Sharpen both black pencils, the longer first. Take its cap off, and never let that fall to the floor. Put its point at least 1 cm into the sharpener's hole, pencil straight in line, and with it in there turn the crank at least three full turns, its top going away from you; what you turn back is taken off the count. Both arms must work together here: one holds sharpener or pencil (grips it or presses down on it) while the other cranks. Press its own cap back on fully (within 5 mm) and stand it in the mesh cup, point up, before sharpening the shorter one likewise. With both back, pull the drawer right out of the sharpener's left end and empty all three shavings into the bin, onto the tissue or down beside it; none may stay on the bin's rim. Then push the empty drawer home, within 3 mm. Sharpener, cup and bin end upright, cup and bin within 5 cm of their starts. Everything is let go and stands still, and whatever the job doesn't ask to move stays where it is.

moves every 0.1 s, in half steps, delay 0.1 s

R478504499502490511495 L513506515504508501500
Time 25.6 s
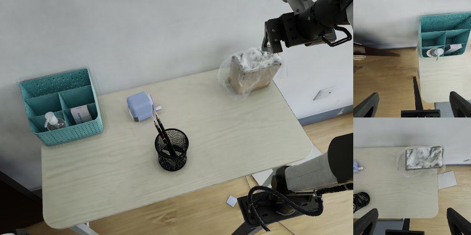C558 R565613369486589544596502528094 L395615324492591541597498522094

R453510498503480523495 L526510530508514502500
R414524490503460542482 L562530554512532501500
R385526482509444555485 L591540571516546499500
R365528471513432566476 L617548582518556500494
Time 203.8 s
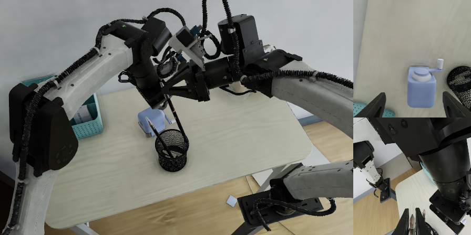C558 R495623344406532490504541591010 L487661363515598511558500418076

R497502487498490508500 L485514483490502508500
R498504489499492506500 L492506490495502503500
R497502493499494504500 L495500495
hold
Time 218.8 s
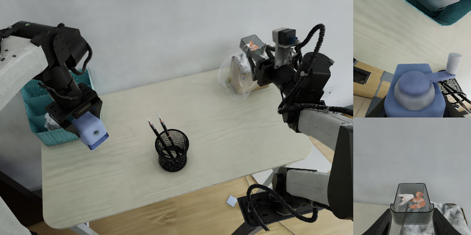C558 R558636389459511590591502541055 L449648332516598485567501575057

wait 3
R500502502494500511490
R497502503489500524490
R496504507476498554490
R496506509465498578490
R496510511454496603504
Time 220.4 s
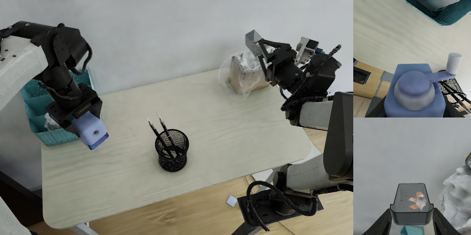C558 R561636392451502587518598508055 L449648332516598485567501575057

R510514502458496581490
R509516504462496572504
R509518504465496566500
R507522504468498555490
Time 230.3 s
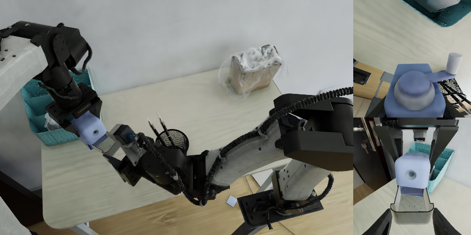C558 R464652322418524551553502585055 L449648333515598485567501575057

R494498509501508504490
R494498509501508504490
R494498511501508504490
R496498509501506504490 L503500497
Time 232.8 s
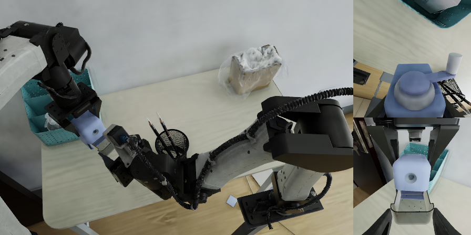C558 R461652323423524560562501579055 L448648333515598486566500575057

R470504526503508497493 L505500497
R467504532502506498493 L507500497
R473504533 L509498498
R479506530503502495490 L506500499
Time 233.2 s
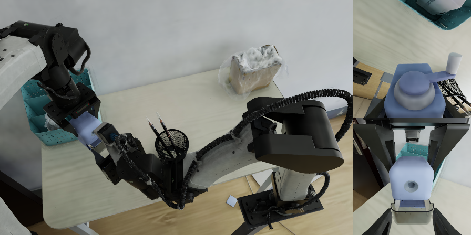C558 R457653326426524563565501576055 L448648333515598485566501575057

R490504520503500495490
R493504515503500495490
R497502514503500495504 L499500504
R497502514 L499500504
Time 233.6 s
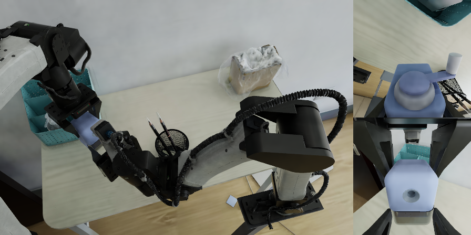C558 R455653327427524564566501575055 L449648332516598485566501575057

R498502512503500495490 L499500504
R498502512 L499500504
R498502512
R498502510501500496504
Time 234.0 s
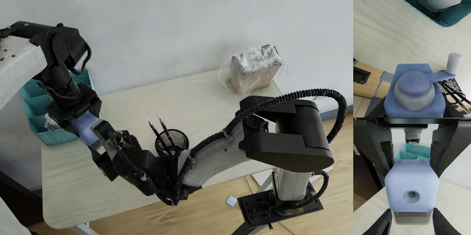C558 R455653328427524564565500576055 L449648333516598485566501575057

R499502506
R499500504500502498490
hold
hold
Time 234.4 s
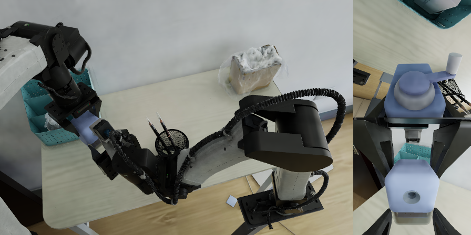C558 R455654328427525564565499576055 L449648333515598486566500575057

R500500502500500500504
hold
R500500502500500500490
R502500500
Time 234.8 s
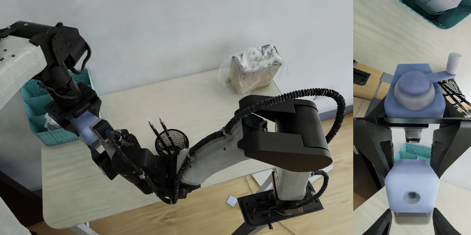C558 R455654329427525564565499576055 L448648333515598486566500575057

R502498500 L501500496
R502498500500500500515
R502498500500500500515
R502500498500500500510
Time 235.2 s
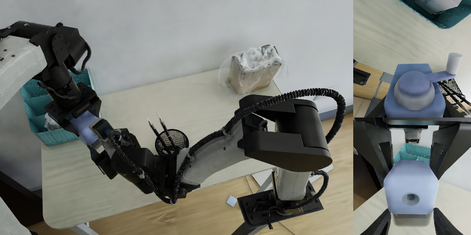C558 R455653329427524564566498575063 L448648333515598486566501575057

R504504493 L506500499
R504504493 L506500499
R504504493 L506500499
R513504488 L506500501
R520504482498500498500 L506500501
R542498474497500495509 L506500501
R562492468497498493509 L506500501
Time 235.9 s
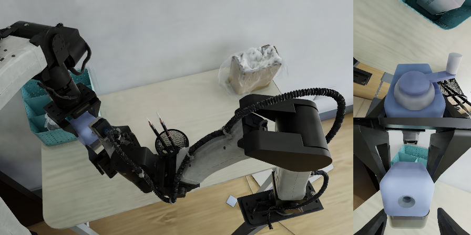C558 R455653329428524565566498575070 L448648332514598485566502575057

R588474488494498489506 L505504513504510499490
R604458510493498486500 L498510530511522506490
R622442534490502488500 L497522554518552512490
R643448559491508484500 L497532571523582515490
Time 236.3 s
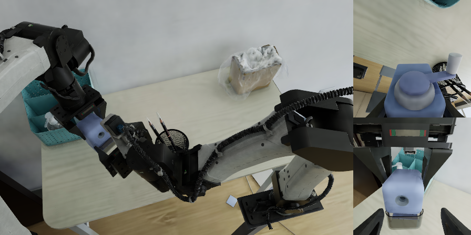C558 R465643329427524564565499576078 L453647330521596481570499572057

R656494547487502473500 L511540594528606512490
R653536520484492462500 L518540606533620509490
R651562501481486457500 L519538610536626506490
R649566493479482457500 L519536610538630506490
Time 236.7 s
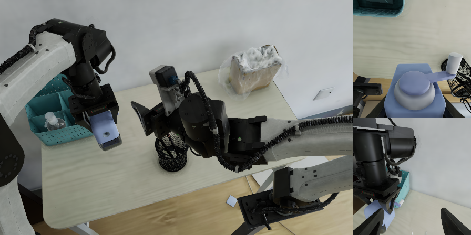C558 R493623343434520573575506566078 L459654338512597479597494525057

R644566488476476460500 L519536610538630506490
R636566484473472462500 L523538613538630506490
R623574471473468466500 L526540618538632504490
R610572456469462473500 L529540623538632502490
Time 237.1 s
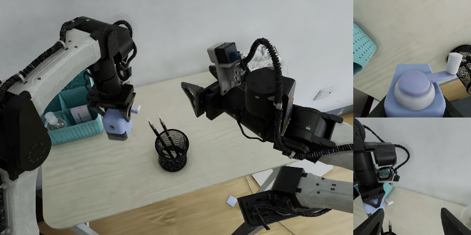C558 R518618350438522576578505562078 L465658346505598482595490472057

R600570444473462482500 L524542618538616502490
R593562436477464491500 L519544610538600502490
R569558443484472488500 L509548594534570503490
R544554456486476487500 L503550584532546505490
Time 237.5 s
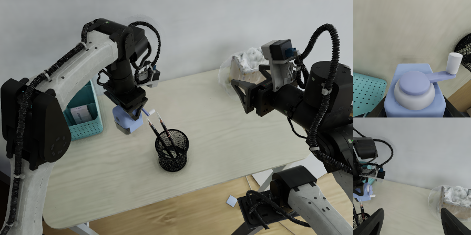C558 R549621353451530582586501551078 L470665354502599487565489425057

R495540454489468494500 L498554575530526504490
R466530456490464500500 L492560566525516505490
R451526459489464506500 L489560559523510507490
R458524465488470508500 L491552561525506507490
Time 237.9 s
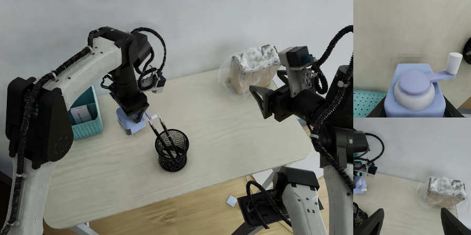C558 R553623351451532581585496553078 L471670356503599489558489419057

R463522470486476507500 L491548561525504507490
R467524471486478507500 L489546559523504507490
R474522476486482507500 L490540555523504507490
R479516481491486506500 L489536553521504508490
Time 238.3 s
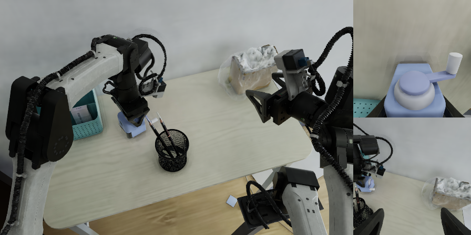C558 R551624349445533577581497559078 L470675356502599489557490419057

R486512489493492505500 L489534553521504508490
R493508494495496503500 L489534553521504508490
R498508500 L489534553521504508490
R502506500 L489534553521504508490
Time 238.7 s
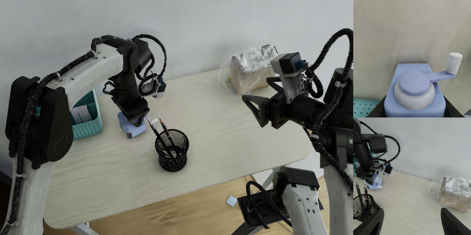C558 R548625347440534573577501563078 L470675356503599489557490419057

R502506502 L489534553521504508490
R502506502 L489534553521504508490
R503506503 L490532549519504508490
R505506505 L490532549519504508490
R503504503 L490532549519504508490
R502506502 L490532549519504508490
R502506502 L490532549519504508490
R502504502 L490532549519502508490
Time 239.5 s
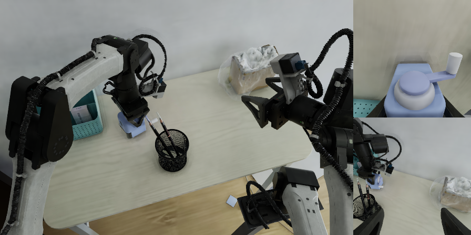C558 R548626347440534572577501564078 L470675356502599489557490418057

R502504502 L490532549519502508490
L490532549519502506490
L490532549519502506490
L490532549519502506490
R503498503 L490532549519502508490
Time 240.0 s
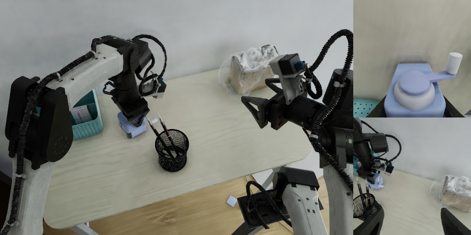C558 R548626347440534572577502564078 L470675356502599490557490418057

L490532549517502508490
R500500500 L500500500500500500490
hold
L499502504
L499502506
L499502506
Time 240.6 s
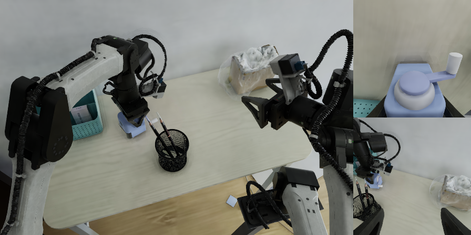C558 R548627347440535572577501563078 L470675356502599490557490418057

L499502506
L499502506
L499502506
L499502506
L499502504
L499502506
L499502504
L499502504502500500515
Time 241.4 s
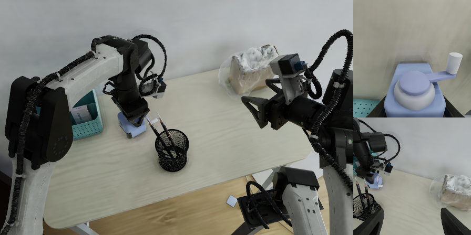C558 R548627347440535572578502563078 L470675356502599490557490418057

L499502504502500500515
L499502504502500500511
L500500508
L500498508
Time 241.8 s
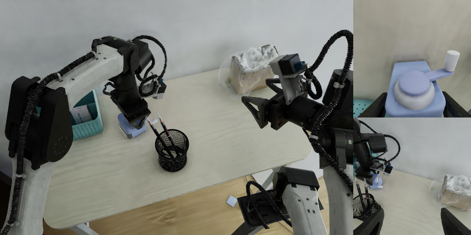C558 R548626347440535572578501563078 L470675355502599489556490418070

L500498508
L497492503502500500500
L497486497500500502500
L496464499500500502509
L498442500500500502509
L498414510512498492506
L498402512521496486500
L473400490534490473500
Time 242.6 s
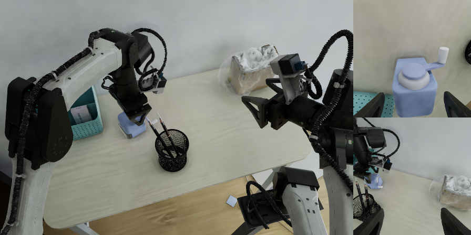C558 R548626347440535573578501563078 L471670356503600491556491418079

L458386475551484460500
L432396455561478452500
L426412464570474448500
L440446473558476457500
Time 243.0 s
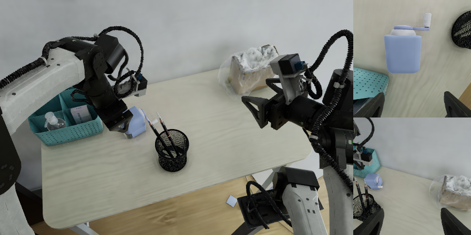C558 R548626347440535573578501563078 L460659343515599505561494421079

L459470483541482470500
L489476514529490478500
L503478525522494484500
L510474531519496488500
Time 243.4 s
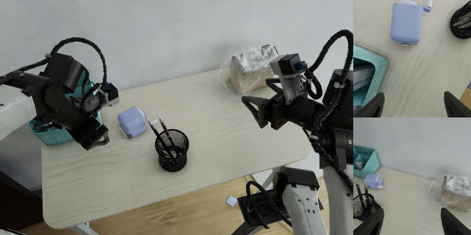C558 R548626347440535573578501563078 L452658335525595520567497426079

L508474528519496490500
L505474524516496491500
L506476522514496491500
L504478517512496492500
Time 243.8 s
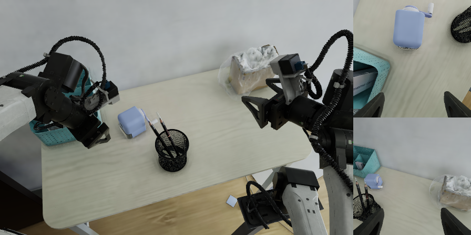C558 R548626347440535573578501563078 L452657337527594523567498426079

L501482513509496494500
L501490506505498497500
hold
hold
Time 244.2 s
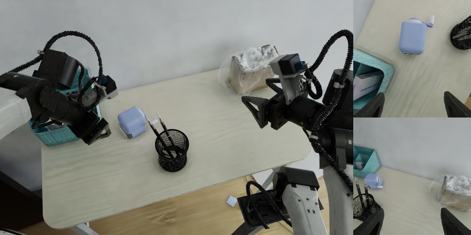C558 R548626347440535573578501563078 L453654339530591528568500427079

hold
L509502526516496493484
L520500551534492485484
L530518570551484472460
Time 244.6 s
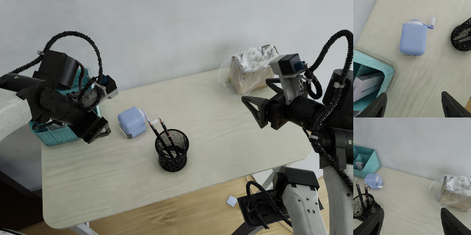C558 R548626347440535573578501563078 L453655340531590530569501428069

L539528586566476461463
L539548578567472455460
L538552573567470453478
L535548558556472459489
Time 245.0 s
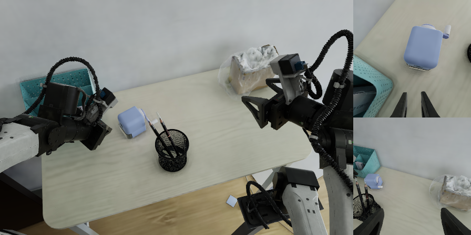C558 R548626347440535573578501563078 L455670343537578551578504438014

L529548545544476466500
L520536533527482479500
L511522525515486489500
L508498528513490495500
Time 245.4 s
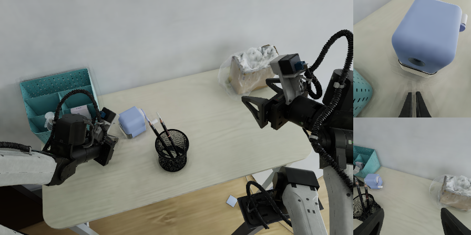C558 R548626347440535573578501563078 L458684343542567562584498445006

L505494524511494498500
L501502515508496502500
L500506510503496503500
L500510508503496505500
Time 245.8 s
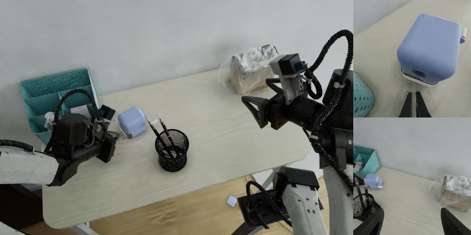C558 R548626347440535573578501563078 L459682346543562566585498447006

L499512506501496504500
L499508506
L499502506
L499498504
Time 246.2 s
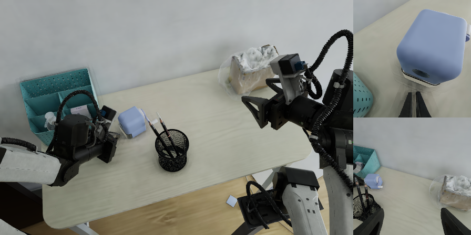C558 R548626347440535573578501563078 L459683346541563566585499448006

hold
hold
hold
hold
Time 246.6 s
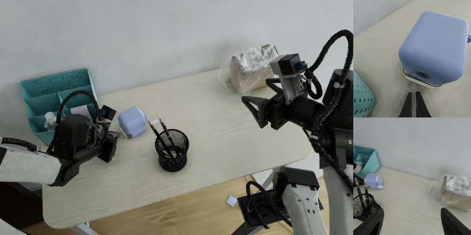C558 R548626347440535573578501563078 L459683346540562567586500449006

L503502503
L505502505
L508500510
L511496515
L514492521
L517488526
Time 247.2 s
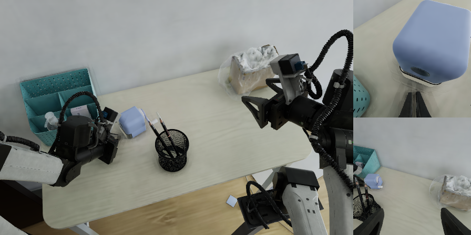C558 R548626347440535573578501563078 L459686346540564565586499448006

L517484528
L515484526506500499500
L510484522
L506484520
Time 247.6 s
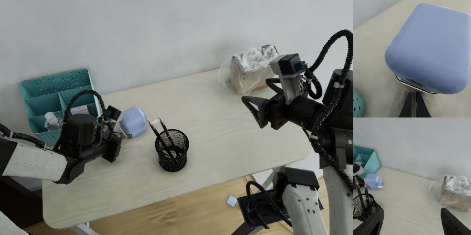C558 R548626347440535573578501563078 L461686347540564565585499448006

L504484517
L504484517
L504484517
L505486513
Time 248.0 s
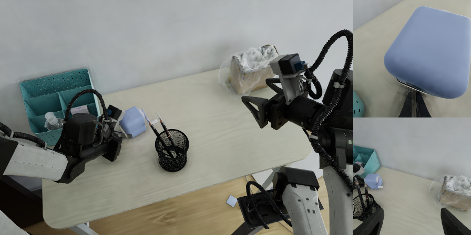C558 R548626347440535573578501563078 L462685349540563566585500448006

L503492507
hold
hold
hold
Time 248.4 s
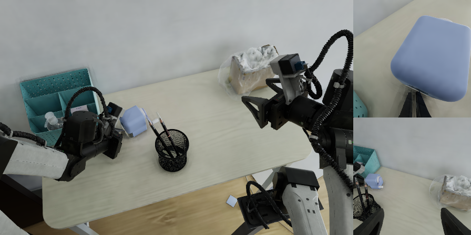C558 R548626347440535573578501563078 L462684349540563567586500448006

L496504491496500499500
L492508482492500500500
L480506461480504506506
L470502438469506510506
L463462423460514516524
L460428418453520521521
L463396425450526524536
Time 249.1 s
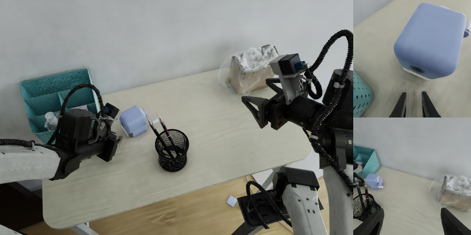C558 R548626347440535573578501563078 L458680345538571560585499447026

L462388420445532529525
L464420421442536535526
L466450421441538537514
L475490433451534530508
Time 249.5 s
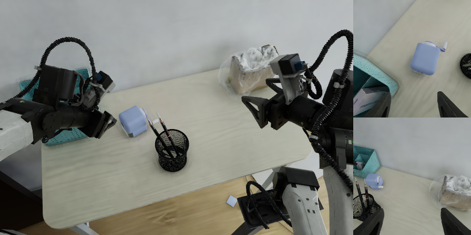C558 R548626347440535573578501563078 L455654346535580549579503439065

L484522450458530524500
L486536452468522516500
L486528458476514509500
L489516465485508505500
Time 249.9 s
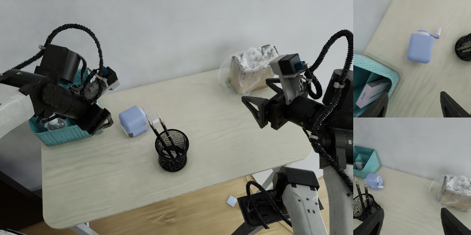C558 R548626347440535573578501563078 L454653343530590533571502429069

L492510472487506503500
L491508476489506502500
L492508478489506502500
L494506480490504500500
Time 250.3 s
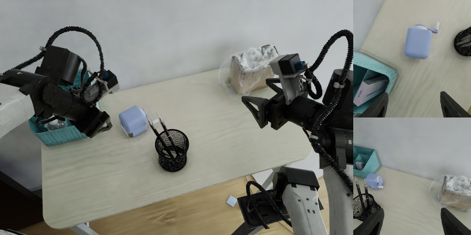C558 R548626347440535573578501563078 L453654342529591531570502428069

L497504485492502498500
L502502490
L503500497
hold
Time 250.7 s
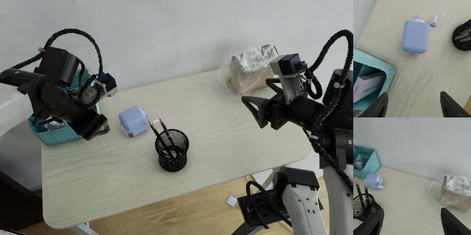C558 R548626347440535573578501563078 L452655340529592527569499428069

hold
hold
hold
hold
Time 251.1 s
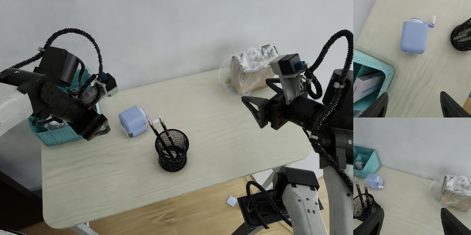C558 R548626347440535573578501563078 L453654340530592527569498427069

hold
hold
hold
hold
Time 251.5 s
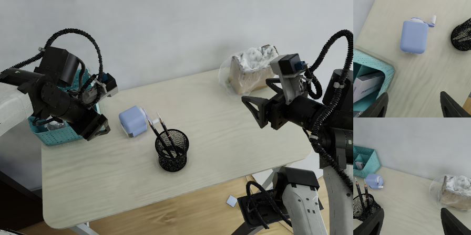C558 R548626347440535573578501563078 L453654340530592526569498428069

hold
hold
hold
hold
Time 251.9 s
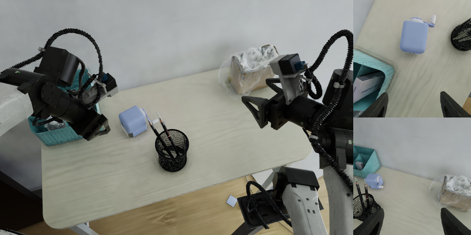C558 R548626347440535573578501563078 L453654340530592526569498428069

hold
hold
